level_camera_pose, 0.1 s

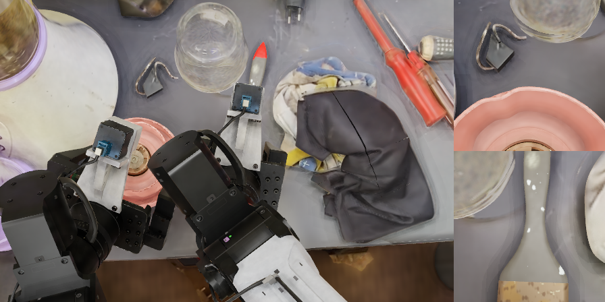R 17 791 162, 9 77 63, 99 1 -16, 59. L -108 755 130, 29 65 70, 93 -2 -37, 95. Camera 824, 0 98 20, 100 0 0
R504698291509577563599501484059 L473689283529565570593498463095

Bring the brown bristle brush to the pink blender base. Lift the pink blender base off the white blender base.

R504700291508578562599502486058 L473689284527565571594499466095
